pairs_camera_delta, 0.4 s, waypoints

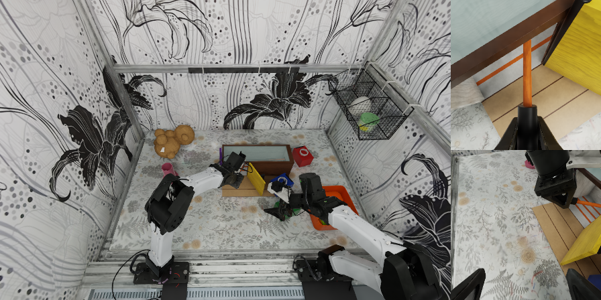R 179 206 828, -78 14 61, 34 -72 60, 88. L 46 134 975, 26 18 95, 84 44 -31, 17. Camera 908, 0 -64 -77

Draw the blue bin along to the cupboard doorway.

R: position x=+0 y=+0 z=+0 grip=+1 | L: position x=+0 y=+6 z=+0 rotation rx=-0.5 ry=-1.0 rz=+0.0 grip=-17
